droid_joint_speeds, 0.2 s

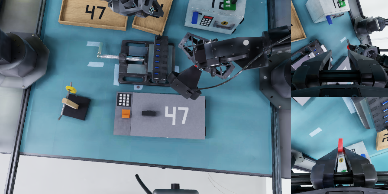R joints 9 4 18 -19 80 -43, 14 -141 146, 34 -12 -93, 53 84 8, 7. L joints 13 -8 24 -7 22 -51, 91 10 243, 13 -76 -63, -41 -62 66, 35. Camera -250 14 790, 20 1 -98, 8 -100 1

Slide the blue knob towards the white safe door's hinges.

[0.06, -0.20, 0.54, -0.46, -0.19, -0.29, 1.00, 0.13, 0.40, -0.41, 0.07, 0.35, -0.56, 0.52]
